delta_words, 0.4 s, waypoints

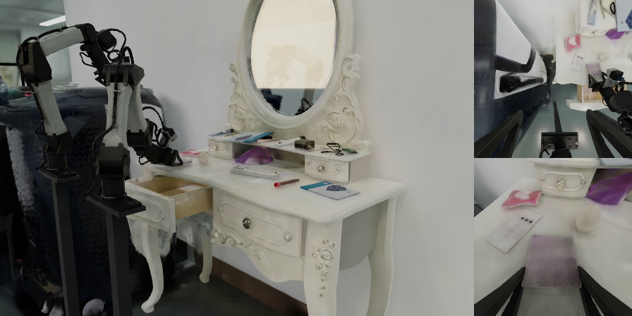R -254 329 1471, 53 49 69, 81 -3 -59, 72. L -501 37 1585, 37 87 33, 69 -2 -72, 91. Camera 346, 0 21 98, 100 0 0

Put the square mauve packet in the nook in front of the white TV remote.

R left 1 up 59 near 24 tipleft 1 close 10 L right 0 open 1
